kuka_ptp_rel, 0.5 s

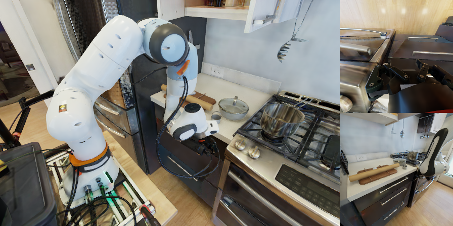R joints -19 46 3 -134 3 201 -24, 515 -151 -94, 32 -9 -94, -4 99 -10, 88. Camera -47 -510 627, 52 62 -58, 75 -66 -3

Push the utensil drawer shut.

PTP_REL {A1 0.05, A2 -0.03, A3 -0.06, A4 0.03, A5 -0.09, A6 -0.05, A7 0.10}
GRIP(87.9)
